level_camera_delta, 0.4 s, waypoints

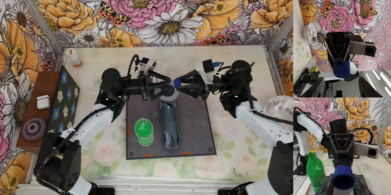R 84 602 347, -100 -1 -1, -1 2 100, 32. L 42 600 344, 100 -7 0, -7 -100 1, 56. Camera 910, -4 89 45, 100 5 0

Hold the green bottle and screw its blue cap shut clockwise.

R500500500500500500468 L528500502498498501499
